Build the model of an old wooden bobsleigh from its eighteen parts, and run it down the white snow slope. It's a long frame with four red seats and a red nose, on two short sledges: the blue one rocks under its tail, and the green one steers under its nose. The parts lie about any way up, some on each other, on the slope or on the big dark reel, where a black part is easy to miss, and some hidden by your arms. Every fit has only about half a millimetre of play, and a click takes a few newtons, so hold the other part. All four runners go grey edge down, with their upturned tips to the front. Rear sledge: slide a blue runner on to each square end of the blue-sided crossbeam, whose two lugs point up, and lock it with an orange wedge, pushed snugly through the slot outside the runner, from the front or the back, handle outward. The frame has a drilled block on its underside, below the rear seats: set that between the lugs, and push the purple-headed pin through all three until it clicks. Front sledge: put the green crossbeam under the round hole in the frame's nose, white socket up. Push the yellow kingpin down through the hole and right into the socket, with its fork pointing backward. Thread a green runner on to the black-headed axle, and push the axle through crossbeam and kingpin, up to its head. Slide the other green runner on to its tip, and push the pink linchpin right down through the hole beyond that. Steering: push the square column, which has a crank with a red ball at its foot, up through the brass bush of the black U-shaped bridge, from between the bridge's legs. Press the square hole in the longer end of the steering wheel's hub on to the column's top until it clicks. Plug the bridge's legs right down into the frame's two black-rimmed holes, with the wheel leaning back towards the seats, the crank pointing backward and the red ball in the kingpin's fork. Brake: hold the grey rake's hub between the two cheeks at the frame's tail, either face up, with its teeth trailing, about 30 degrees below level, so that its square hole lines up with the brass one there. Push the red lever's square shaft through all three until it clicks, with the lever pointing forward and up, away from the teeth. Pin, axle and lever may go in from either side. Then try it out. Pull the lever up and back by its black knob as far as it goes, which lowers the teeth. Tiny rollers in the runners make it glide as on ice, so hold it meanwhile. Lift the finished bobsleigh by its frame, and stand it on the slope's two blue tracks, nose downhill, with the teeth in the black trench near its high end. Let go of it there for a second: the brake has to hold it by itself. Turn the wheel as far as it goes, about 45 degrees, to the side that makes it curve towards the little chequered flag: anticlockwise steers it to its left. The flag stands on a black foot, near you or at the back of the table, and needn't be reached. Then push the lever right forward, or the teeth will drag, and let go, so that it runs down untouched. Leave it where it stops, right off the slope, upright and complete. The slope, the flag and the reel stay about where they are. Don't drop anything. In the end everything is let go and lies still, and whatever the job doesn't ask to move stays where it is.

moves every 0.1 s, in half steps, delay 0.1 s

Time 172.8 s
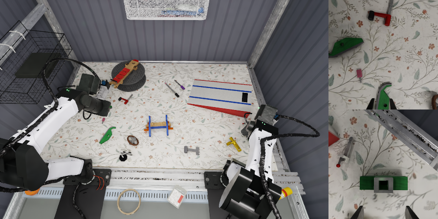C556 R600688339538587531561501421048 L431675368512590541596500472017

R508514506
R508514506
R506510506
R506504504
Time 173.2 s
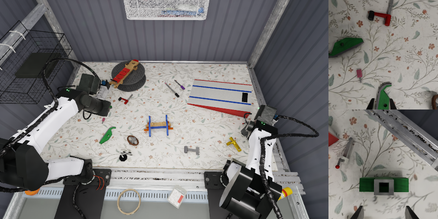C556 R600689340538587531561501421048 L431675368512590541596500472017

R506500502
R504500500
hold
hold
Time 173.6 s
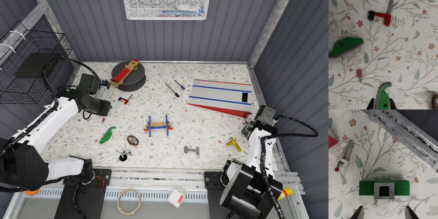C556 R601689340539587532561502421048 L431675368512590541596500472017

hold
R504508502
R508516508
R508516508
R506508508
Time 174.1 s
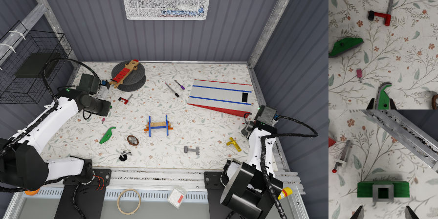C556 R602690340539587531561501420048 L431675368512590541596500472017

R506506510
R508508510
R506510508
R506512508
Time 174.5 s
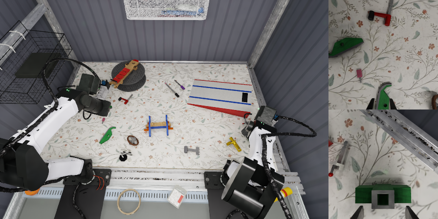C556 R603693341539587530560501420048 L431675368512590541596500472017

R506510510
R504510508
R504512510
R504512510
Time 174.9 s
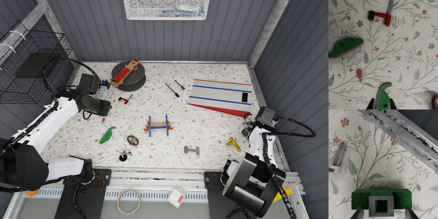C556 R604695341540587530560500420048 L431675368512590541596500472017

R502510510
R500506508
R500502508
R498500506
